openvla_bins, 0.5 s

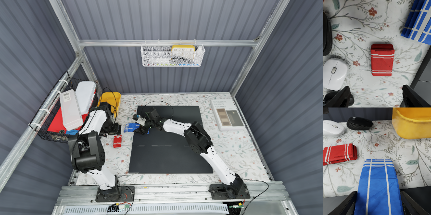R -177 137 973, -86 24 45, 11 -77 62, 62. L -309 174 877, -5 63 78, 99 -7 12, 78. Camera 887, 1 -63 -78

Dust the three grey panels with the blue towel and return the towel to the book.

127 128 128 128 128 128 156 128 128 128 128 128 128 224
